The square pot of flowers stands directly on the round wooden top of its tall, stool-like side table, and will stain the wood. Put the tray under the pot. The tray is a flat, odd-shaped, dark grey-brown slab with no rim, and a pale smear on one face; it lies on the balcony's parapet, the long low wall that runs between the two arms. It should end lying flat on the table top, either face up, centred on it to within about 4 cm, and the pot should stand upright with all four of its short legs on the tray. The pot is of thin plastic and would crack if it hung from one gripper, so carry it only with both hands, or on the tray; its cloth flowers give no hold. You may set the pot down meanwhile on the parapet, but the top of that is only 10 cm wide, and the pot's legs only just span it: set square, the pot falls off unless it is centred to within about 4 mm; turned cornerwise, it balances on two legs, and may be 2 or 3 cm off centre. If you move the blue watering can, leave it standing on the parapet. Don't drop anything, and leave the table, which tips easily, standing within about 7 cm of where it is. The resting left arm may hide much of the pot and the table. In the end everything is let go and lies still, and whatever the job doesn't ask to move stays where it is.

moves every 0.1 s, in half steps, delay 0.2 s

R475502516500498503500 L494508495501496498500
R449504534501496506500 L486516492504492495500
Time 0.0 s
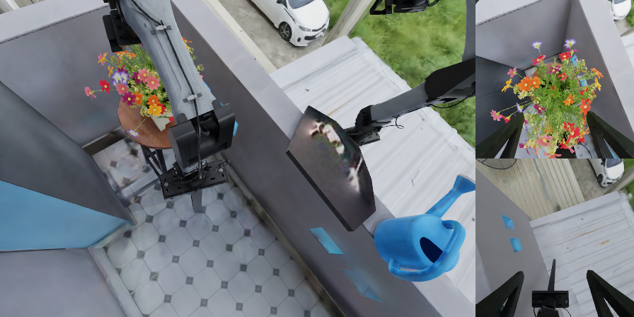C569 R630614419482588543595503532092 L464615364488590542595499530092

R405508537496494512494 L471532478506480489495
R377508531492496517494 L465536466512474484495
R355502507490496520486 L468538456516470482486
R350500487488498523489 L474534455520470483488
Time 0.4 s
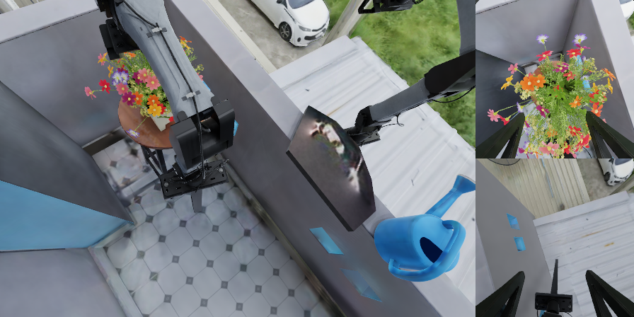C569 R619617423477590538592507537088 L460621361488591540593496537089

R346502472489496522485 L482528464519474484485
R344504468491494518489 L489520472520478487489
R343506463494492515487 L493514482520484490487
R346508459496492512491 L496512485518486493491
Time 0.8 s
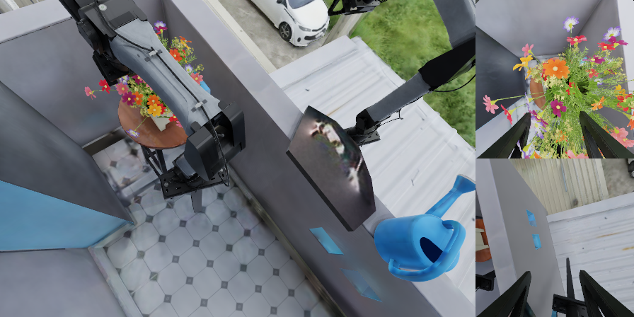C569 R593622419467590527588518544069 L453629353487590542584487553069

R348508456499492512489 L498508489516490495490
R351508456502492511493 L497506490515490496493
R352510454503494512492 L498504493515492496492
R350510453506496512495 L498504493515492496495
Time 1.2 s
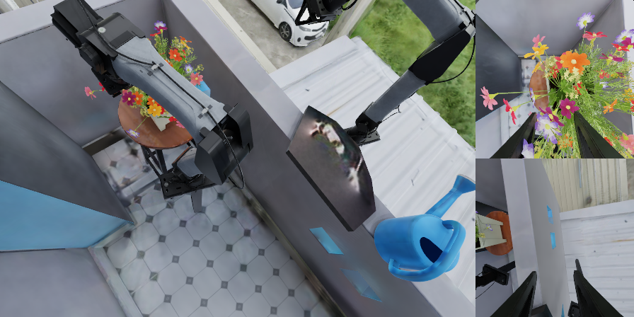C569 R566627410461590519581524553053 L451633350486588546579482559054

R350510450508498513495 L499506494515492496495
R350510450510498517500 L499504494514494498500
R355512454510502520500 L501504496514494498500
R358512456510504520500 L498504496514494498500
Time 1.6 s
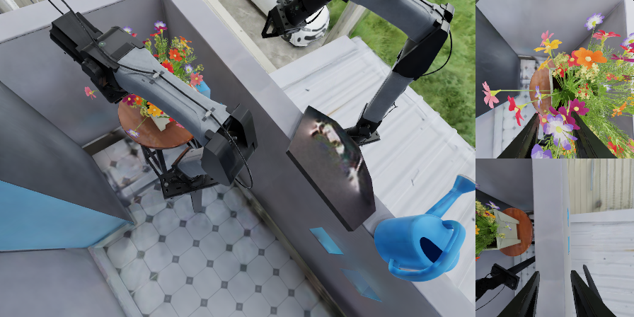C569 R541632399454587517575528560046 L450636348485586549575478562046

R361514456509506522500 L500506497514494498500
R362514457510508523500 L500506497514494498500
R368516456509508524500 L501506498514496495500
R374518455508510526500 L500508500514496495500
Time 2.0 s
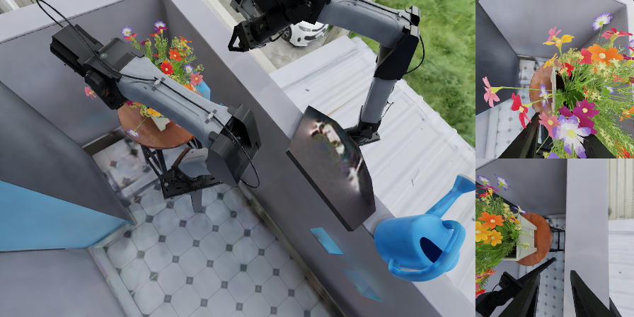C569 R516638390445582519570532564045 L449639346484585551573475564045

R389520462508510523500 L502512504512496497500
R401522466506510522500 L504514505512496497500
R416520475504510518500 L506516509511498498500
R432520481504510515500 L504518511511498498500
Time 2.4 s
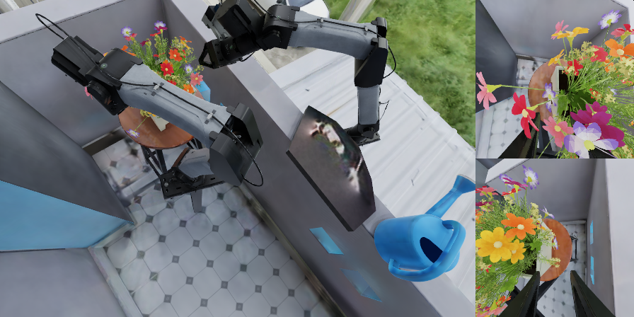C569 R496645380437574521566538564045 L448643346485583553570472565045

R448516489503508512500 L508522513508498499500
R461514496504508511500 L511524516508500499500
R474500501503506510500 L510512513506500499500
R482490501504506508500 L510502510
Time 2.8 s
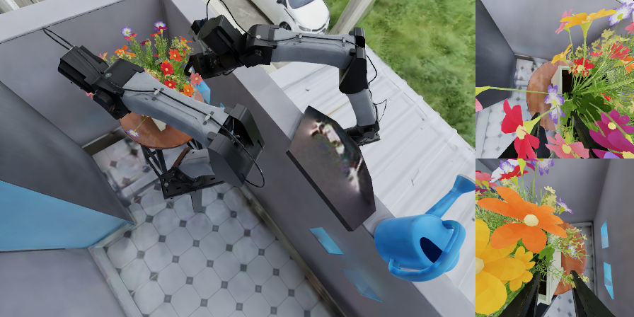C569 R487652377434571523566541563045 L448648346484582555569470566045

R486486502502504507500 L505492506
R487486500502504507500 L504492505
R487486500502502507500 L502492504
R487486500504502505500 L502492504
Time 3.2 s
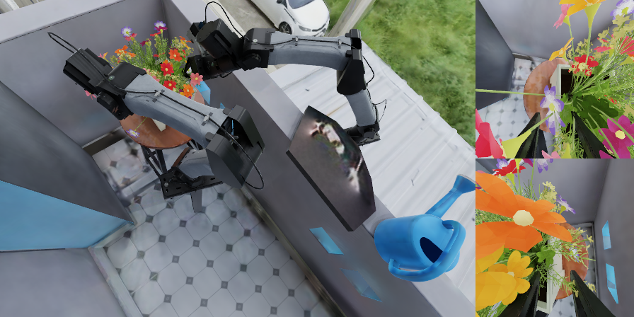C569 R486653377433570524566541562045 L448650347485582555569469566045

R490488500 L502494504
R493492500 L503496502
L503498502
L503498502
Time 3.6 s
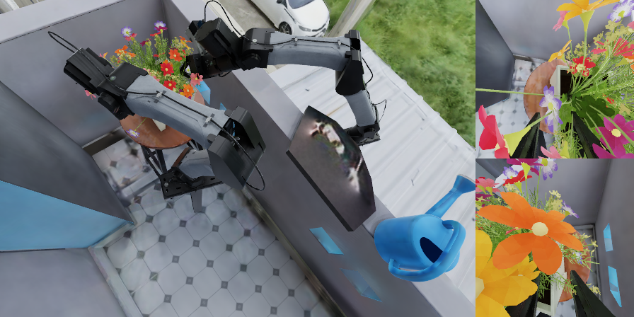C569 R484651377432568526566542562045 L448649347484581556569469566045

hold
hold
hold
hold
hold
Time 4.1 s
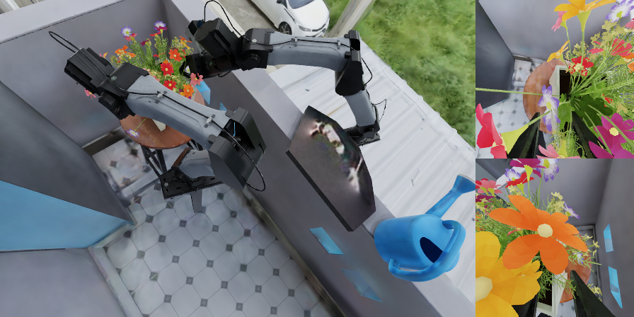C569 R484651377432568526566542562045 L449649348484581556569469565045

hold
R494516498 L502516507
R485532496 L505534514
R478546496 L509548514
R475550494 L507552510
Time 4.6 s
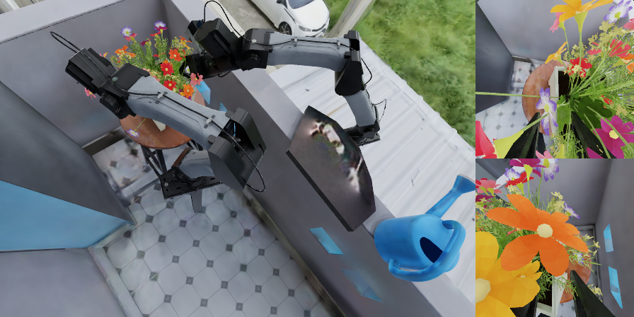C569 R484652377432568526566542562045 L449650349484580557570468564045

R476540492 L504546508
R479528492 L501540506497496498500
R485510496499502504495 L498528499496494499495
R491498498499502504495 L496518495494494498495
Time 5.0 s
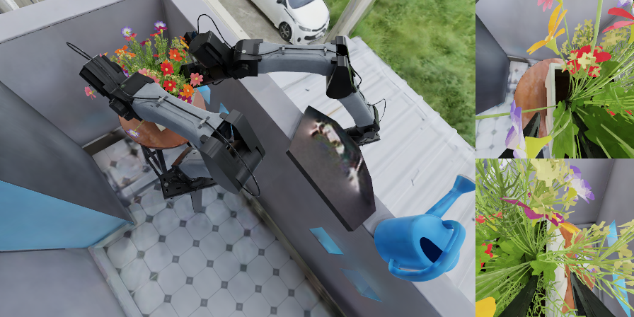C569 R481661376433570526567541563045 L451657352485579559571467562045

R493492500501502506492 L495510494494496498492
R496490499501500506492 L492506494494496501492
R497494498500500503492 L492506494494496501492
R500498497500500500492 L492506494494496501492
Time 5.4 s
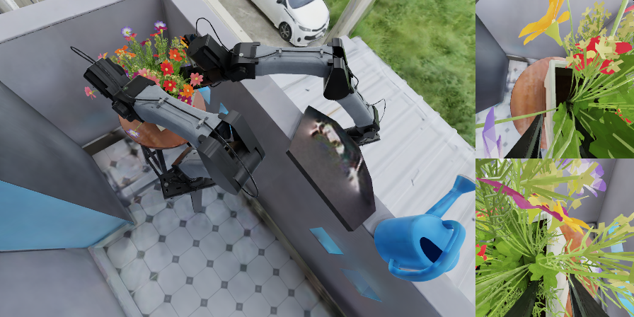C569 R479662376432569526566542562036 L451659352485580559570466563036

R501498498500500500492 L494506495496498499492
R501498498500500500492 L495504496497498500492
R501498498500500500492 L497502498499500502492
R500498500500500500492 L498498499500500500492
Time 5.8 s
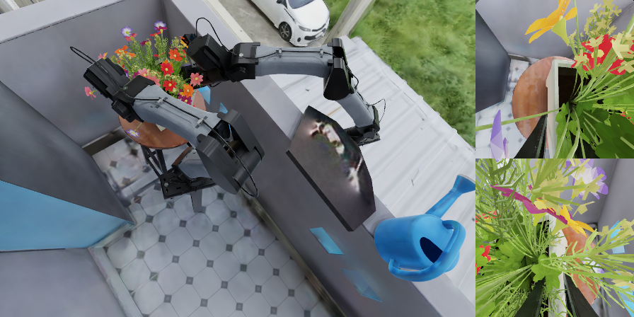C569 R479662376432568526566542562024 L451660352485581557569467564024

R500498500500500500492 L498498499500500500492
R500498500500500500492 L499498502500500500492
R502500501500500500494 L499498502500500500494
R500500503500500500495 L499498502500500500495
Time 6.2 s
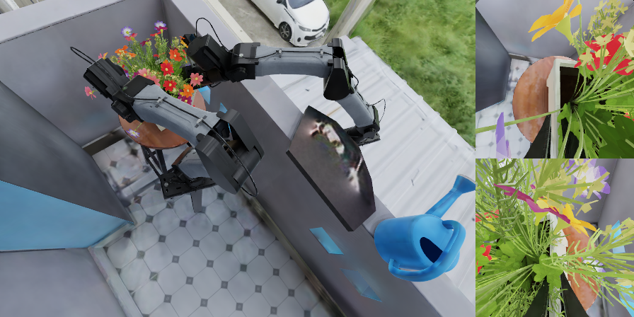C569 R479662376432568526566542562013 L451660352485581557569468565012

R502500501500500500495 L497500500500500500495
R502500501500500500495 L497500500500500500495
R502500501499502502506 L498500499499500502495
L498500499499500502506
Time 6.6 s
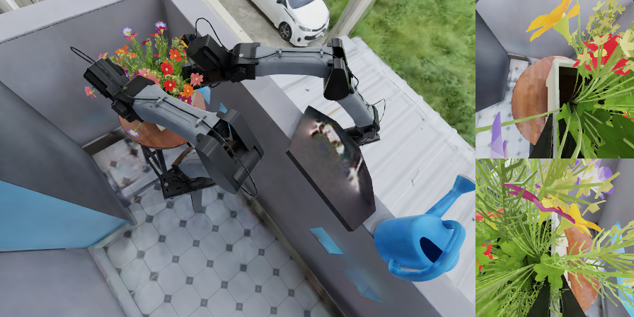C569 R479662375432568526566541563011 L451660352485581557569467564008

hold
hold
hold
hold
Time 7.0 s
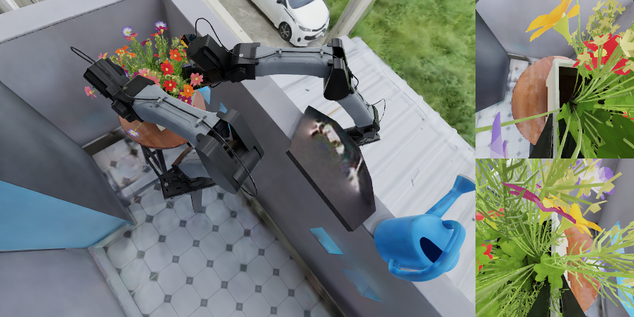C569 R479662375432568526566541563011 L451660352485581557569467564008

R506480505 L503478502
R512462507 L508460506
R533428512497510500500 L520426523502508501500
R551394518499516502500 L532398541506514502500
